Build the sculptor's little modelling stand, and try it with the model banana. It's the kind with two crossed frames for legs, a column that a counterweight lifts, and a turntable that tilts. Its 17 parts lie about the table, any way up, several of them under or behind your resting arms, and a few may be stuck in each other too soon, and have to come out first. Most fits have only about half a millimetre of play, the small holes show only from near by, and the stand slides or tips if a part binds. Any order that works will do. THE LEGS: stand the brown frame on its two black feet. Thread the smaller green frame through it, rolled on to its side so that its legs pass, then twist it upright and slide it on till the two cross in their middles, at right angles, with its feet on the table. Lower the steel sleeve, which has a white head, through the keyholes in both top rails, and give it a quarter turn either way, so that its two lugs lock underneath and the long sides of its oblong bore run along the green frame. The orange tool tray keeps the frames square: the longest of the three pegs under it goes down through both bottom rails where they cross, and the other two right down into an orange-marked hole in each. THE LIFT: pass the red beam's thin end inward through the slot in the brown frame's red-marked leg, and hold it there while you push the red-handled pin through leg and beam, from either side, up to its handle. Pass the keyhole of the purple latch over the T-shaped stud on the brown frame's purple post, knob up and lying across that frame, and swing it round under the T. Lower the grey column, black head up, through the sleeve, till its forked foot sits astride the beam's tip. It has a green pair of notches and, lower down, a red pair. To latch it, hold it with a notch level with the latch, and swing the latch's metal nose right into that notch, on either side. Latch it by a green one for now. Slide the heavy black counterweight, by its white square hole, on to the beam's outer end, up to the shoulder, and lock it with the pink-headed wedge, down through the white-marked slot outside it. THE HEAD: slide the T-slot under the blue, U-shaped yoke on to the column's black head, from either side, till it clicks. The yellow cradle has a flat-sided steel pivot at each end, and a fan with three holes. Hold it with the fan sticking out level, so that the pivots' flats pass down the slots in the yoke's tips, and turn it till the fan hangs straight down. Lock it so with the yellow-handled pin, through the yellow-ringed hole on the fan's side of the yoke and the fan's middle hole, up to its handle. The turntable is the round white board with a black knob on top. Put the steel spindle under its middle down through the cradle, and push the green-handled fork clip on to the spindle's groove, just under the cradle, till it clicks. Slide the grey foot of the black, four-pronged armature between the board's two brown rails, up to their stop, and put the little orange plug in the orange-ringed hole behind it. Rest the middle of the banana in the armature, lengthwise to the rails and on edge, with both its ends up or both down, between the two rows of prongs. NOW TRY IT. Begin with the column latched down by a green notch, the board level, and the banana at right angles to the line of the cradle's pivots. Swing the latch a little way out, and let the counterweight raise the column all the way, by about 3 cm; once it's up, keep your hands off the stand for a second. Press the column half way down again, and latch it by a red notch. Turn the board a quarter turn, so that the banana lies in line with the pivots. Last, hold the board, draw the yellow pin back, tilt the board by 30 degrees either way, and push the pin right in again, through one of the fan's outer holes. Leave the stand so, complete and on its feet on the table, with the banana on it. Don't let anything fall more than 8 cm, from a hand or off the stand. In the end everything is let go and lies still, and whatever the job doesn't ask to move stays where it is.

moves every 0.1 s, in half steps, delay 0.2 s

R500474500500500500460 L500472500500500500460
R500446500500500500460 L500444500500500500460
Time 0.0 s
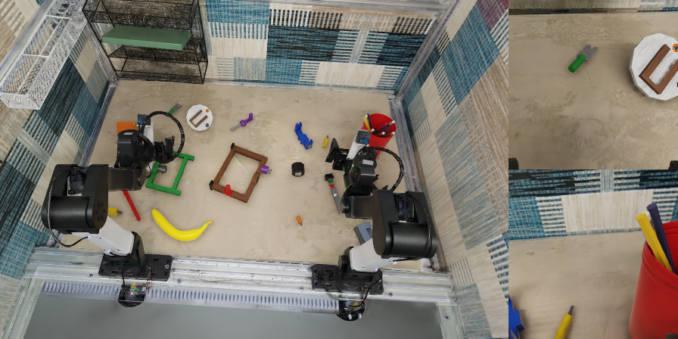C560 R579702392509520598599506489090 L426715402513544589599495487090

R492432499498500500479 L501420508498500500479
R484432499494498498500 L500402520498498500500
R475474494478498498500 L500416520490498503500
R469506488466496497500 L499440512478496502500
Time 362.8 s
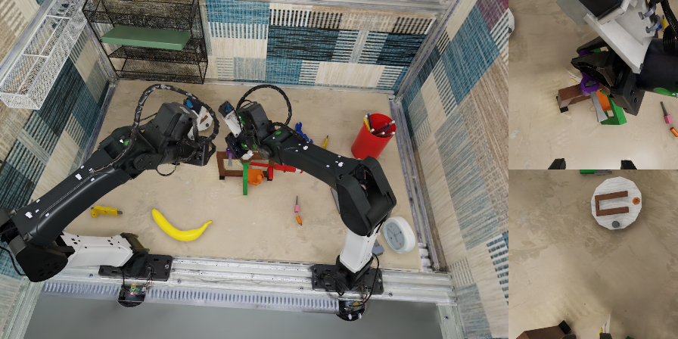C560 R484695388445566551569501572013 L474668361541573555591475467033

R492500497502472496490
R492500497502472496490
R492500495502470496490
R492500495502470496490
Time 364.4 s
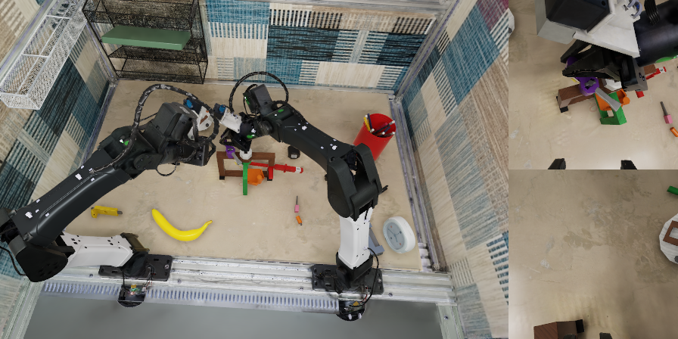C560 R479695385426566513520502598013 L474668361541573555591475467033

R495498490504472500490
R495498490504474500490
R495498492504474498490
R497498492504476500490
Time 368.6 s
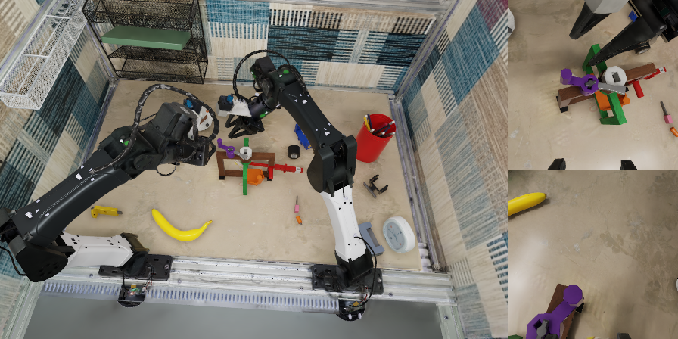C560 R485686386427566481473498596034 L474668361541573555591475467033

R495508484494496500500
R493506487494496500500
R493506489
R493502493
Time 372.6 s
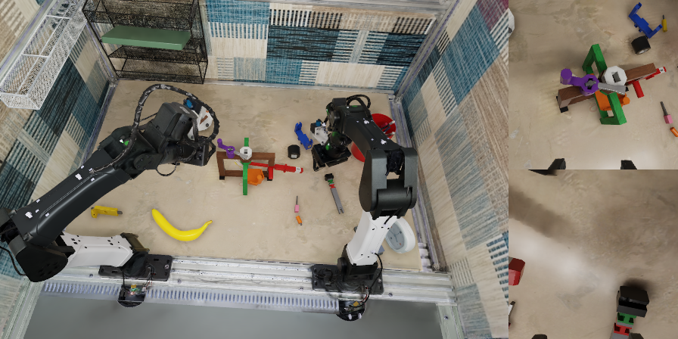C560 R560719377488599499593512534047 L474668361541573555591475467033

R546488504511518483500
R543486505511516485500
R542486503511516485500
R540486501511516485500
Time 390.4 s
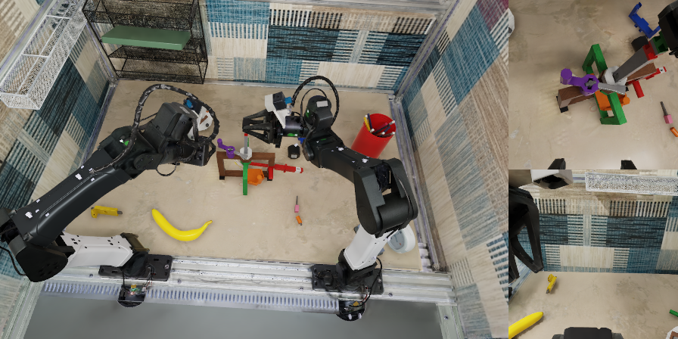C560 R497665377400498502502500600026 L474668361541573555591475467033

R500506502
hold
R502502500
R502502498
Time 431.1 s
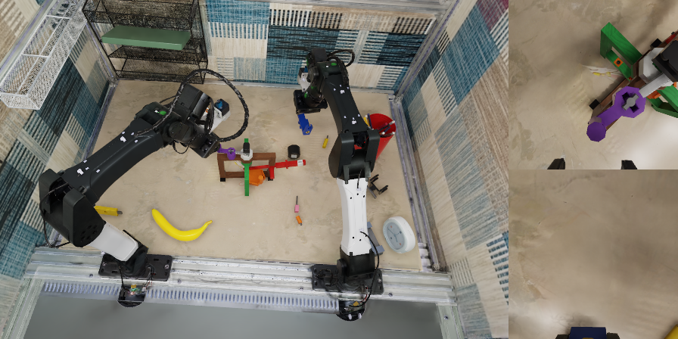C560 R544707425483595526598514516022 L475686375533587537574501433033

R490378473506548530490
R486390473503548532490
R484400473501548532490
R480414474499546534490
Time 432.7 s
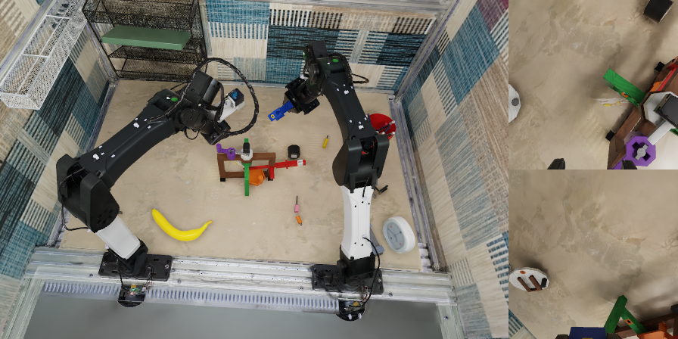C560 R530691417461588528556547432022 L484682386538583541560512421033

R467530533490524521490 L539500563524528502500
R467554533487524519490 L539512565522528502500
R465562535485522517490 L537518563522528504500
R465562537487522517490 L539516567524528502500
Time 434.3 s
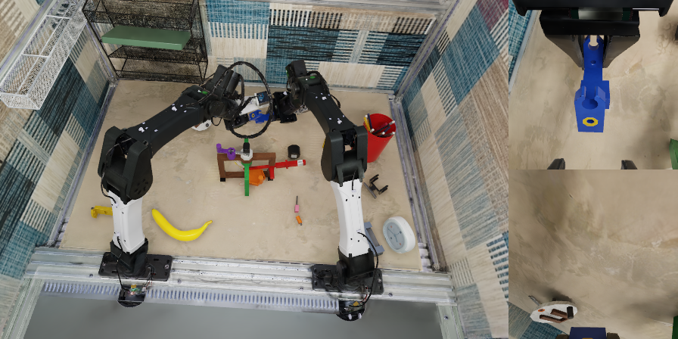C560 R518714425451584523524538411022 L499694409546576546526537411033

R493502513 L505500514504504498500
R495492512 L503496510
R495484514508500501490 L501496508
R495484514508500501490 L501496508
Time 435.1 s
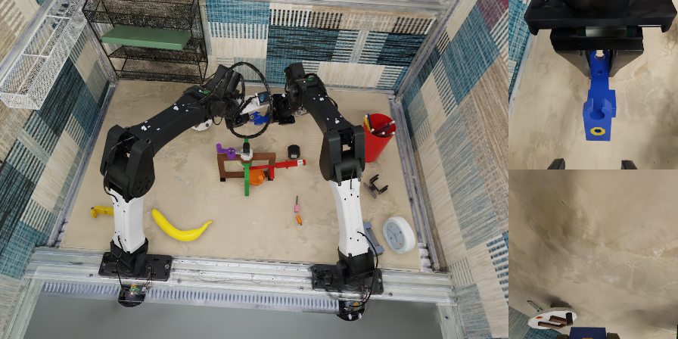C560 R517717426450584522523537410022 L499695411547575546524540411033

R500494504
R500496504
R500498502
hold
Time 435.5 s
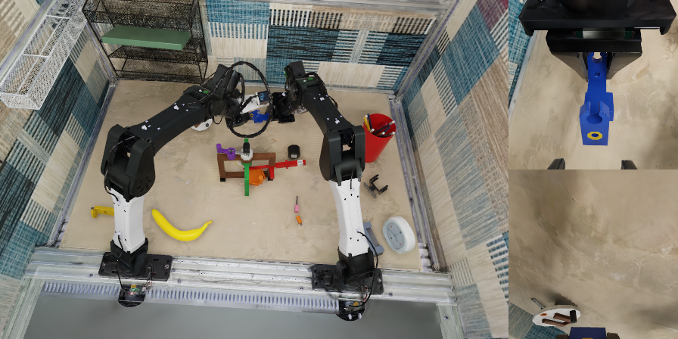C560 R517716427450583524522539411022 L500695412548574546524540411033

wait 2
L509512507
L517524513498500502500
L521528514
L521526512
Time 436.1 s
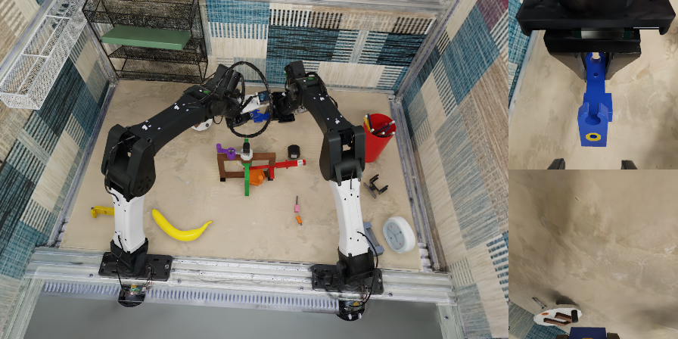C560 R517716427450583524522539411022 L500695413548574546524540411033

L519518507498500502500
L517510507
L514506505
L514510503
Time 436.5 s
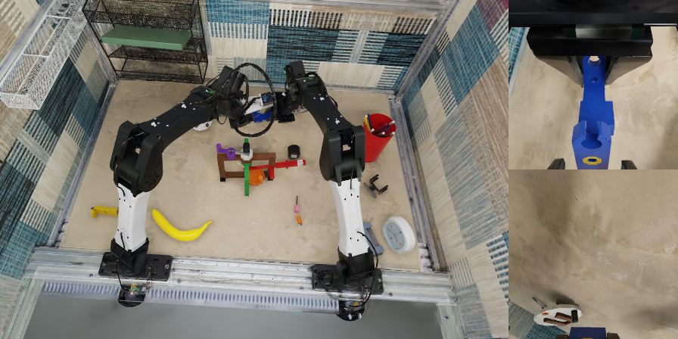C560 R517716427450583524522539411022 L502700415548576545524538411033

L514512503
L516514505
L514510501
L512504499
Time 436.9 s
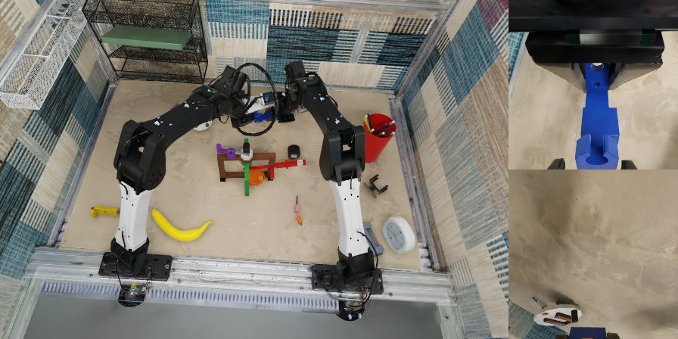C560 R517716427450583524522539411022 L503702417547576545524538411033

L510500497
L508498497
L508498497
L508500497
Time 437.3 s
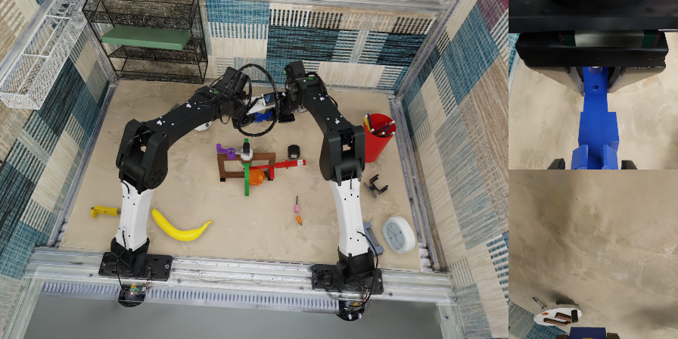C560 R517716427450583524522539411022 L504703417548576545524538411033

L506500498
hold
hold
hold
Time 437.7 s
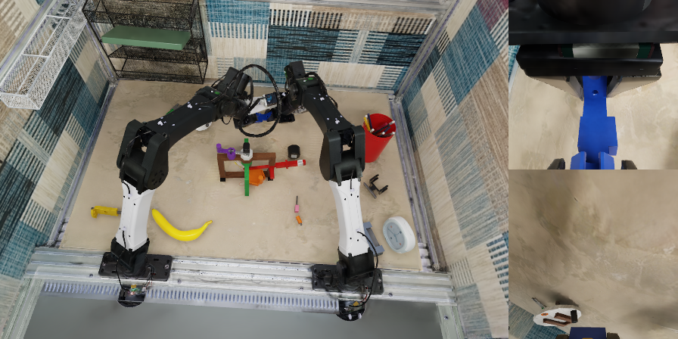C560 R517716427450583524522539411022 L505703417548575545523539411033

hold
L498500500500500500466
L498500500500500500466
L498500500500500500479
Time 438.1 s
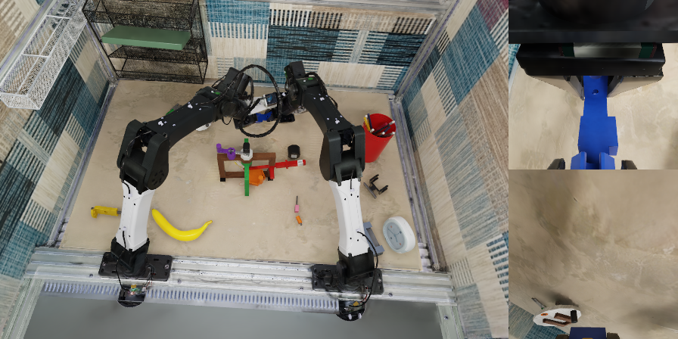C560 R517716427450583524522539411022 L505703417547576545524539411027

L500500500500500500479
L500500500500502500479
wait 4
R502498500500500500514
R502498500500500500513
R502498500500500500512
hold
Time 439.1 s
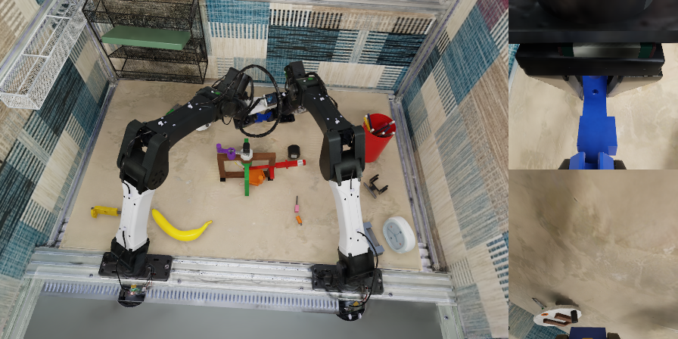C560 R517716427450583524522539411028 L505703417547576545524538411022

L502496498
L502496498
R510488497
R516480497
R531456487
R543430481
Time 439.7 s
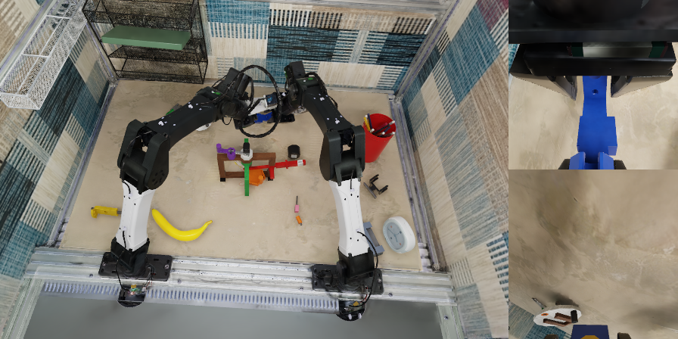C560 R517716427450583524522539411034 L505703417547576545523538411022

R539430487
R527442492
R510464495
R502478496
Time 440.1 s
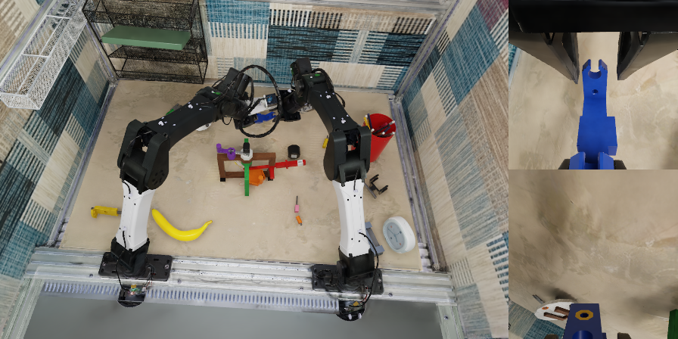C560 R521712425451584523522538410034 L505703417547576545523538411022

R500480498
R500478500
R500478502
R498482502
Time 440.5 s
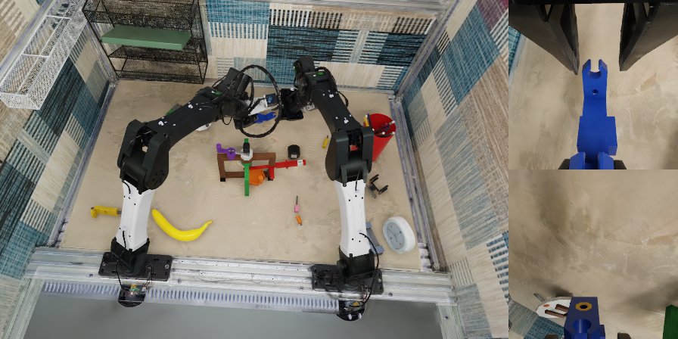C560 R523710424451584523522537410034 L505703417547576545523538411022

R498486502
R500490500
R500494502
hold
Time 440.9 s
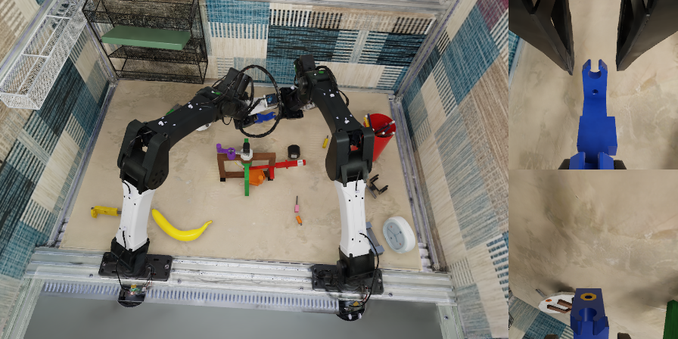C560 R523708424450583523523539411034 L505703417547576545523538411022

hold
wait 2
R518474495508498495500 L494460478500500494490
R533446487513492491500 L489420457497502488490
R550420474523488484500 L479386433496502480490
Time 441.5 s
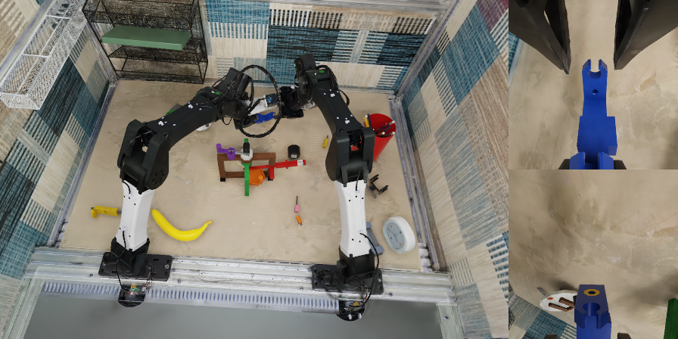C560 R523707424450583524523539411034 L505703417547576545523538410022

R566414467526484480500 L471364418496502472490
R577424454528482472500 L466370406491502467490
R580438447528478468500 L468392402485504465490
R572464446523478464500 L469426408481506465490
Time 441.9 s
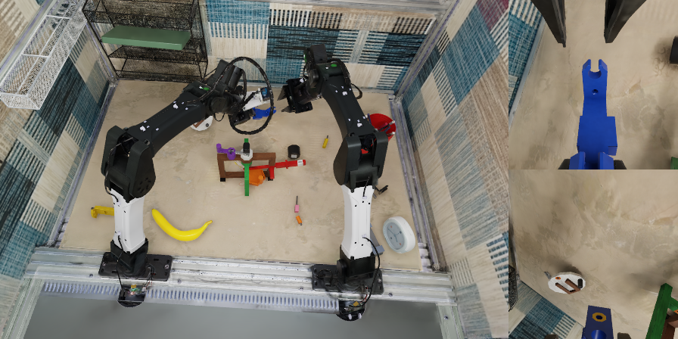C560 R528691421451581532530550419034 L503686408555571544525537410022

R562478451521478466500 L469448416479506468490
R555490456517480467500 L474462424480506470490
R554494452517480467500 L478464424481508465490
R556492447519480464500 L480462419481512461490
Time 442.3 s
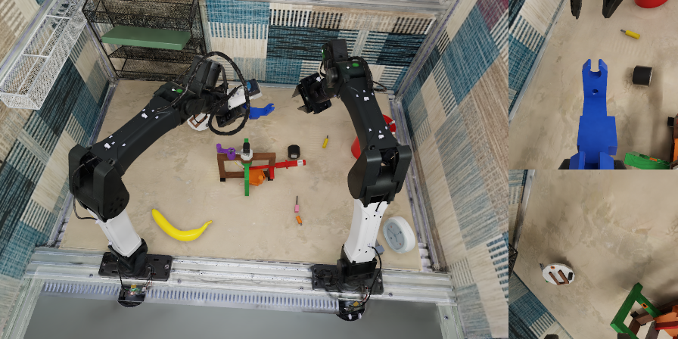C560 R537679411458582539545557431034 L498671395568562539527528408022

R549496456516484469500 L485466435485510465490
R549494456517482467500 L487470439487514463490
R548500452517480465500 L489478437487518461490
R543512458514484469500 L490490447489516467490
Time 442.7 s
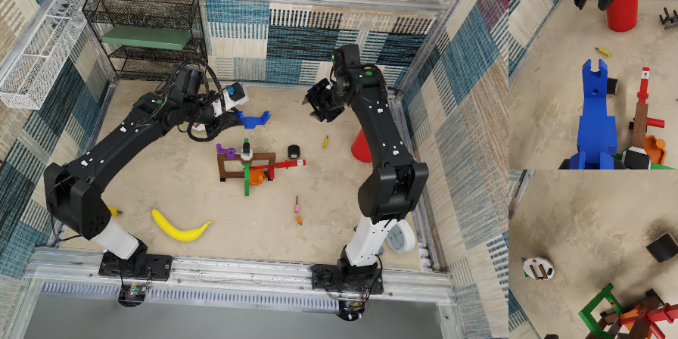C560 R544674401464583543559556442034 L495666384578554531527516405022

R545508456515484467500 L492502446489518467490
R546508452517482463500 L494512446491522463490
R539512463513484467500 L492516454491520469490
R541514457515484465500 L493526464494520472490
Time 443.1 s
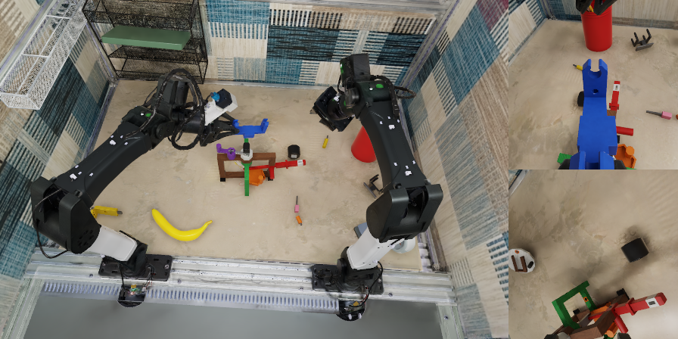C560 R549672391471583547572551453034 L492667375588543522521506402022

R540518453515482463500 L498532472500522474490
R535526459509486467500 L496530476500518478490
R535522457513482465500 L497534482501516482490
R534526453513480461500 L497534490505514484490
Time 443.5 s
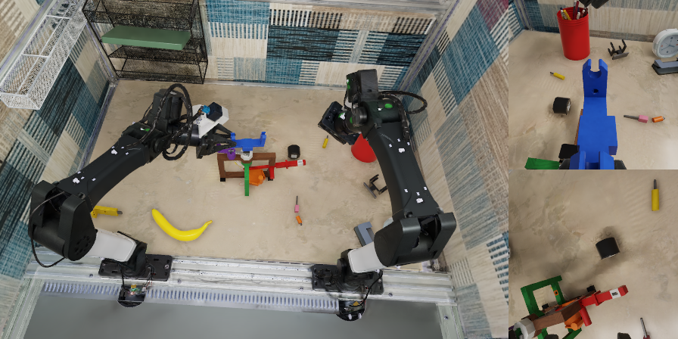C560 R554671381478583551583543464034 L491674370593534512513498401022

R531532459509484467500 L498534494503512488490
R531530457511484465500 L498550496499510492490
R531534455511482461500 L498560498502510494490
R525538464507484465500 L496556498502508494490
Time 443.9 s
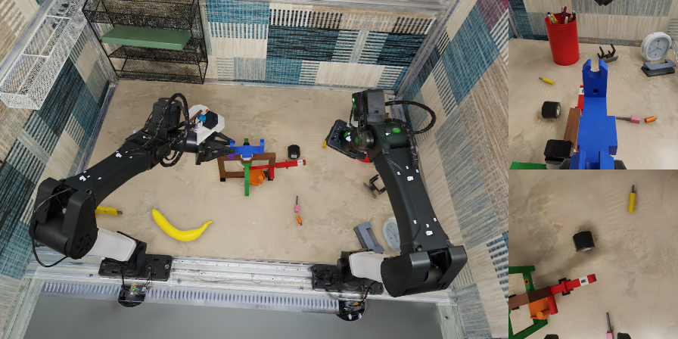C560 R558672371485582555591533475034 L491678368596528506507498400022

R527536462509484463500 L496540498500506496490
R531542459509482459500 L498518498502504496490
R526542468505486465500 L498508496
R518532470504480470506 L496512496
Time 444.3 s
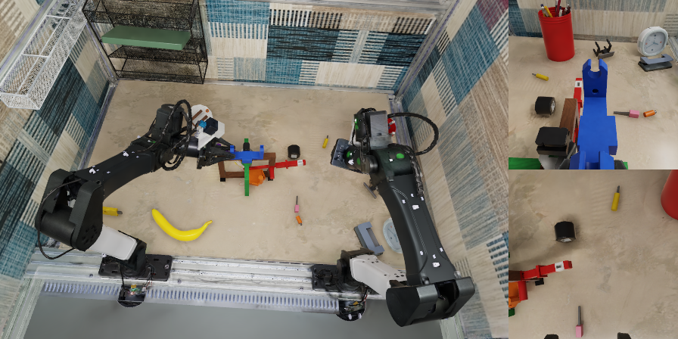C560 R561676361492581559597520485034 L491685368596526504504498400022

R506528473502476472506 L496514496
R482522471494464480500 L496516496
R462508471489458491500 L496516496
R448498474486454501500 L498512496
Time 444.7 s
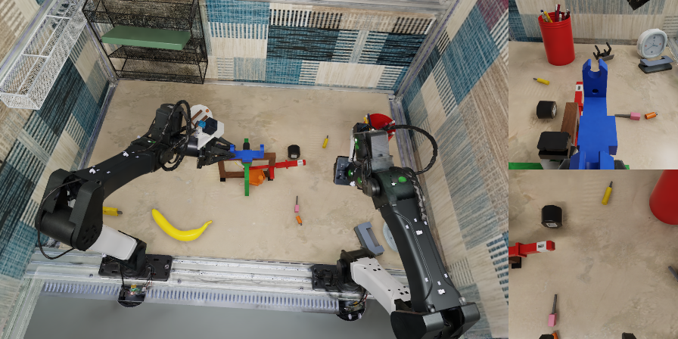C560 R563679354495579561600508498039 L491684368597525503503500400022

R438488473487450509500 L500508498
R436486473489448513500
R434488473489446513500
R434490477489444515500
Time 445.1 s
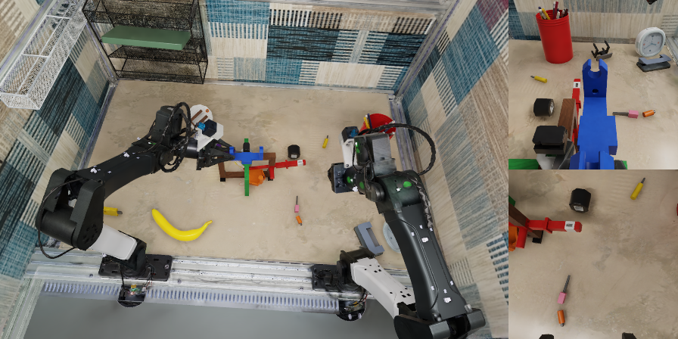C560 R557676349482580557598508519039 L491686368597525503503499400022

R432488481491444517500
R433490489493444517500
R433490493495446518500
R436490503500446520500
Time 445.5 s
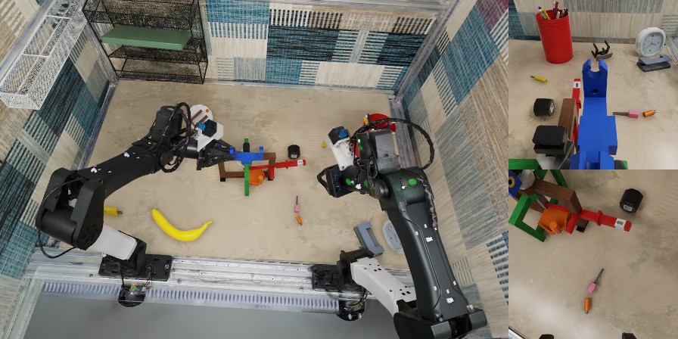C560 R548672344463579548589515544039 L491686368597525503503499400022

R437490509502446522500
R437492519504446524500
R436492527508446523500
R437496539512448525500
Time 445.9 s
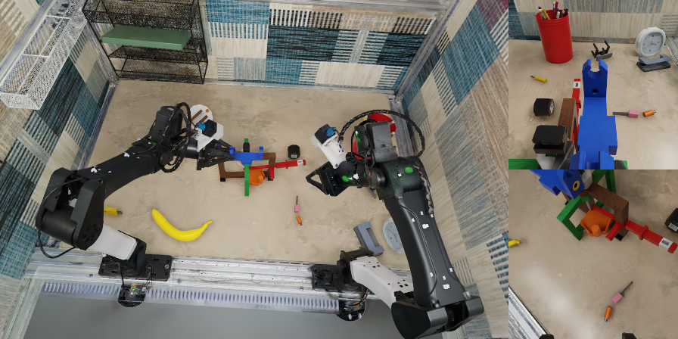C560 R539670343445575536573522565039 L491686368597525503503499400022

R439496545516448529500
R442500557519450531500
R445506565521450532500
R448518572523452534500
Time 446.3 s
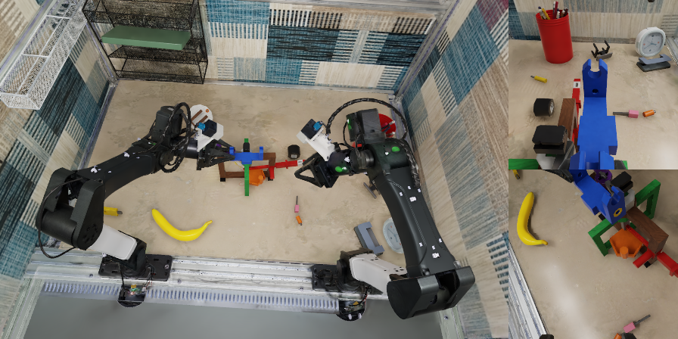C560 R532670348431568523552526581039 L491686368597525503503499400022

R450526576527454536500
R456538576527458536500
R462548573527462536500
R470546557522468530500
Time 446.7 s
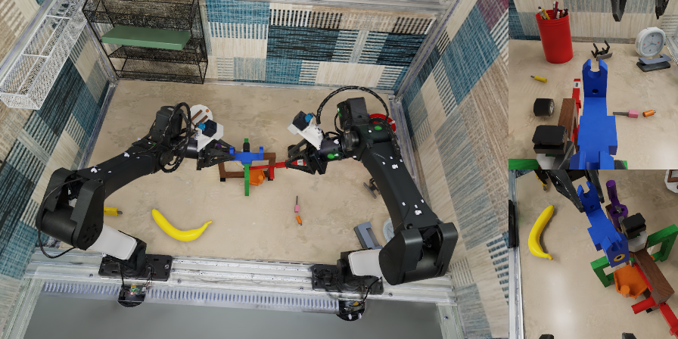C560 R525674358418557512530524592039 L491686368597525503503499400022

R476556550520472530500
R480566548519474531500
R485556535512480523500
R488560529510484521500
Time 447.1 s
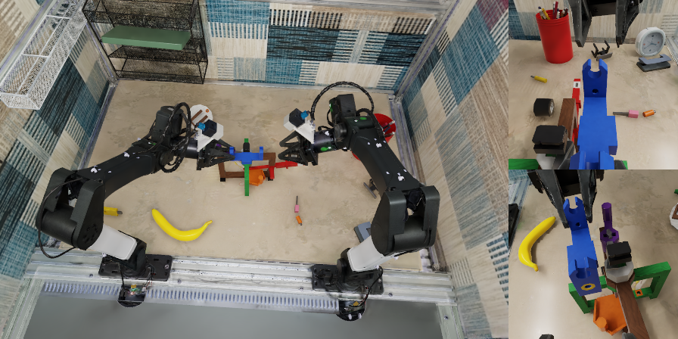C560 R521680368411545505513514598039 L491686368597525503503499400022

R490558523510486521500
R492566523508486521500
R496572520504488520500
R497566514501490518500
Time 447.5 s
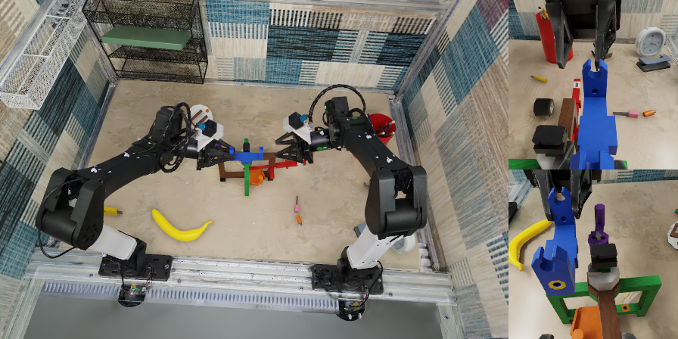C560 R520687373407537501504506600039 L491686368597525503503499400022

R498546506499492514500
R498540502497494514500
R498540500495494512500
R498544500493496513500
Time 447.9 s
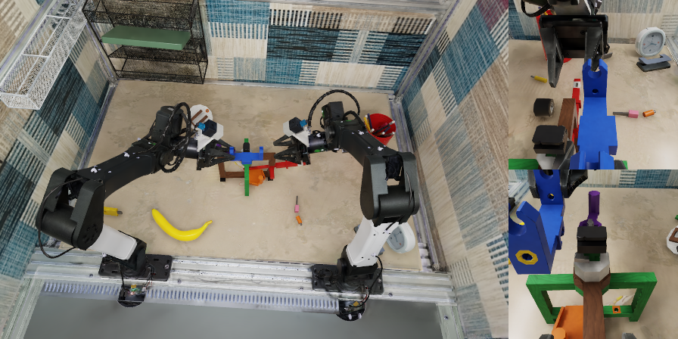C560 R520694376405532499499501600039 L491686368597525503503499400022

R500548498491496511500
R500546498491496509500
R500544498491496509500
R500544498489496509500
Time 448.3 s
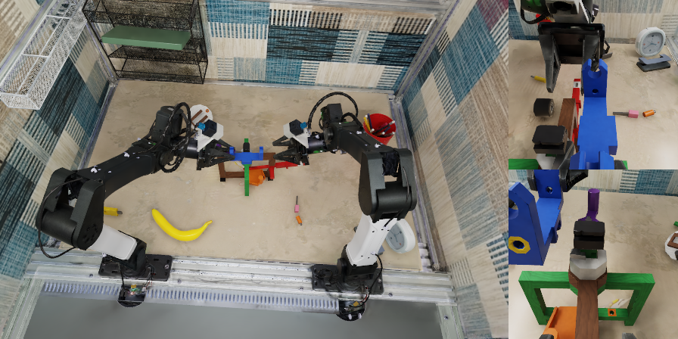C560 R519696377404529499498497600039 L491686368597525503503499400022

R502538496489498509500
R502532494489498507500
R501528492487498507500
R501528490487498507500
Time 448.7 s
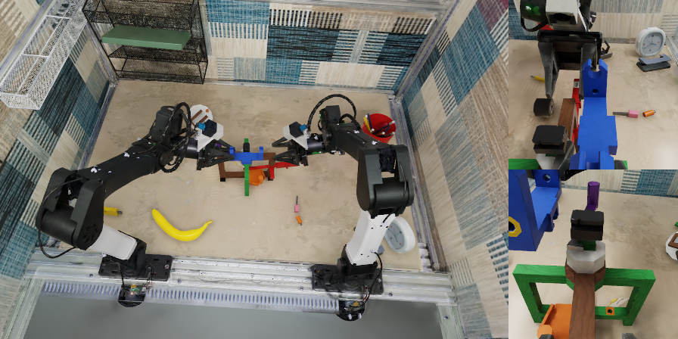C560 R519699378404528498496495600039 L491686368597525503503499400022

R501528490484500505500
R501528490484500505500
R501526492484500503500
R502516496488500503500
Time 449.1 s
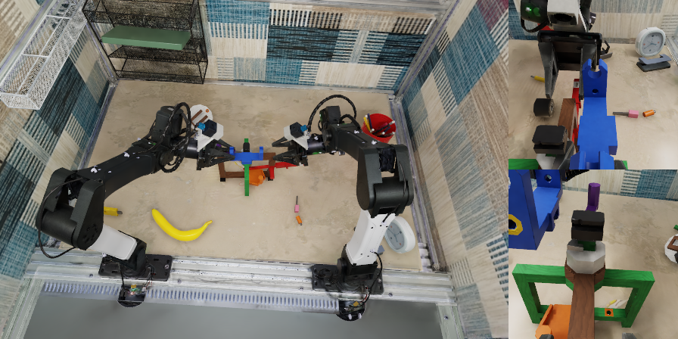C560 R519700378404526497496495600039 L491686368597525503503499400022

R500506496494500502500
hold
hold
hold
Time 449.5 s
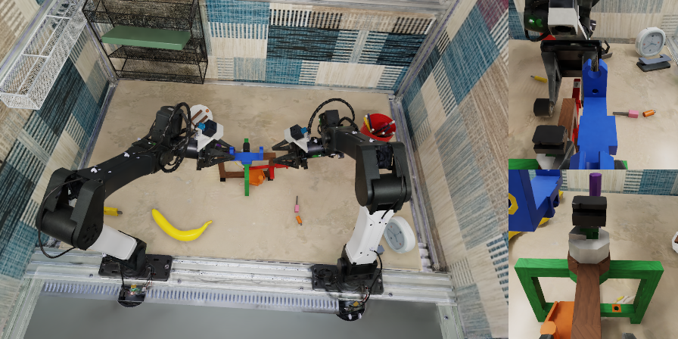C560 R519702377403525496496500600039 L491686368597525503503499400022

hold
hold
R484502499
R472504498
R470504498
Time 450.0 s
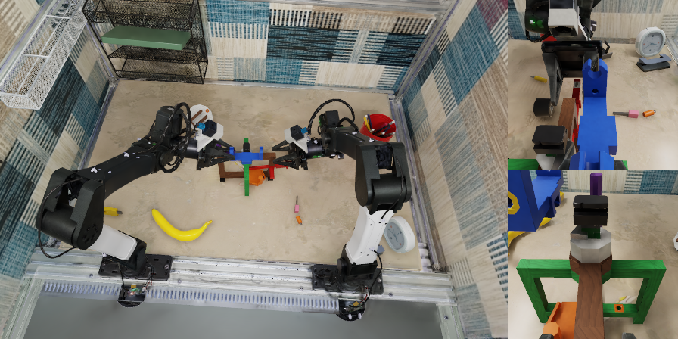C560 R519703377403524496496501600039 L491686368597525503503499400022

R466496503
R468490507508500497500
R473490508510500497500
R477490508510500495500
